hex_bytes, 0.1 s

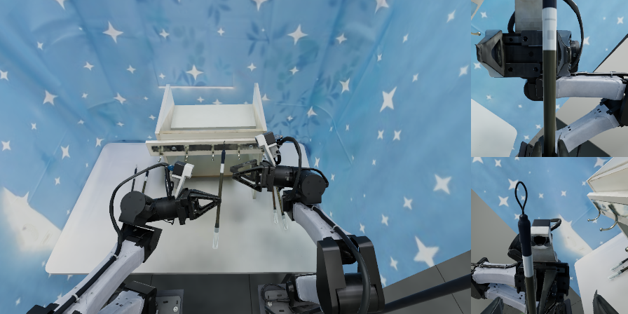R 5 493 368, -99 -12 1, -7 64 76, 67. L -47 531 308, 99 -12 11, 1 -65 -76, 10. Camera 849, 0 76 65, 100 -1 0

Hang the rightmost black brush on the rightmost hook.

80080080080080080044E7FB8047FE800800800FFF
